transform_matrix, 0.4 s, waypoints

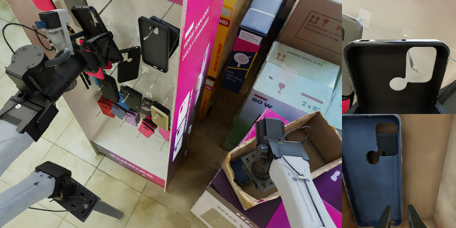R 340 -154 49, 8 -7 -99, -53 -85 2, 23. L 337 350 341, 100 7 -3, 7 -93 37, 75. Camera 65 -33 809, 37 24 -90, 54 -84 0
right matrix: 0.847 -0.525 0.083 0.340 -0.520 -0.851 -0.075 -0.154 0.110 0.020 -0.994 0.049; gripper: 0.023
left matrix: 0.000 0.072 0.997 0.337 0.372 -0.926 0.067 0.350 0.928 0.371 -0.027 0.341; gripper: 0.075

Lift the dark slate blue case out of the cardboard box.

right matrix: 0.851 -0.521 0.074 0.336 -0.516 -0.853 -0.072 -0.153 0.101 0.023 -0.995 0.046; gripper: 0.022
left matrix: 0.005 0.075 0.997 0.338 0.373 -0.925 0.068 0.351 0.928 0.371 -0.032 0.339; gripper: 0.060
